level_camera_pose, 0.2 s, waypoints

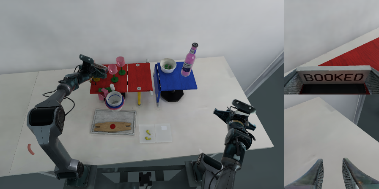R 415 664 338, 40 55 73, 88 -1 -47, 27. L -231 709 642, 38 44 81, 90 0 -43, 83. Camera 916, 1 84 54, 100 -1 0
R604666334540555573588499453027 L442677410538544581590500457083

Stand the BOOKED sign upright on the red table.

L443677410539543581590500456072
